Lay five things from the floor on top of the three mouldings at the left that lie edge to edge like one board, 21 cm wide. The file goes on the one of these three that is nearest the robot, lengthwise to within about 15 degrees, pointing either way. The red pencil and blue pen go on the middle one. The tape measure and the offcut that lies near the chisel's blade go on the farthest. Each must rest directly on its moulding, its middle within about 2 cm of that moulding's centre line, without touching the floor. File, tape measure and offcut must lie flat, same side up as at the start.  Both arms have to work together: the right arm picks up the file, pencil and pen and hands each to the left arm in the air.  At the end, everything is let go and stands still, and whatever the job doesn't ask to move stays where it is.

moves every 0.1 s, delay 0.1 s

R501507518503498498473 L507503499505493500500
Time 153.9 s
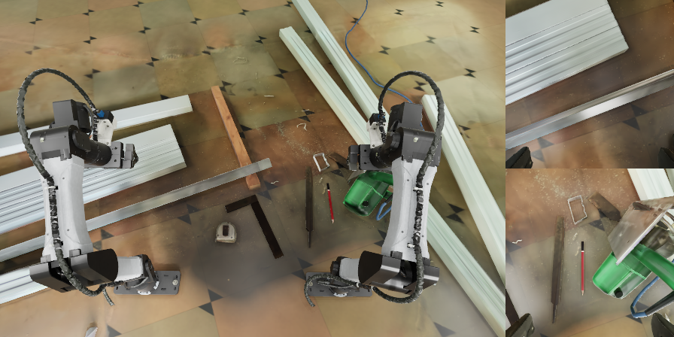C558 R582665359499590543600502499093 L408663358501589545600498501093

R501514537506496497473 L514505498510485500500
R498531552505493496485 L533517491512483499500
R496542561503491496500 L543523487513482497500
R494545566502489496500 L552532485511484495500
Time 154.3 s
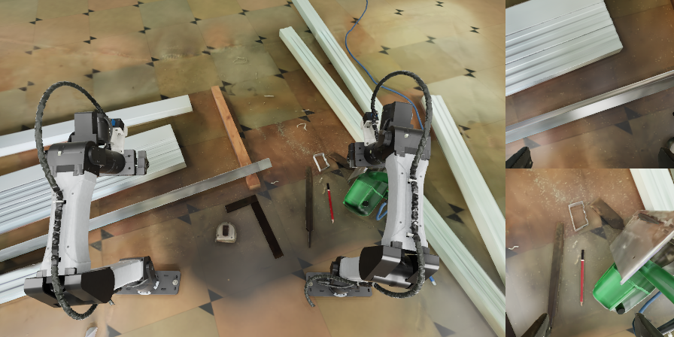C558 R580673367498590543600501503067 L418669355499587549600498505093

R494542568503489496500 L554537486509484494500
R492545566501488496500 L560542487507486494500
R491552561499488497500 L564545487506487494500
R490557559497489497500 L566545485506489493500
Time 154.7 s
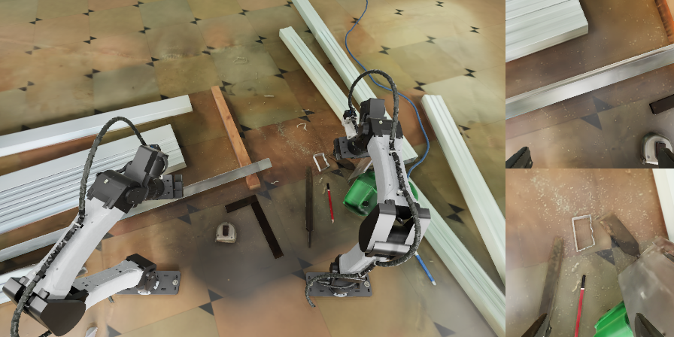C558 R577693388495593537599499516067 L444687345503586551600494505093

R491557560498489497500 L568544483506491493500
R492558550498491498500 L568544481505493493500
R493558539500493498500 L570543479504496494500
R495547520499496499500 L562543480503498496500
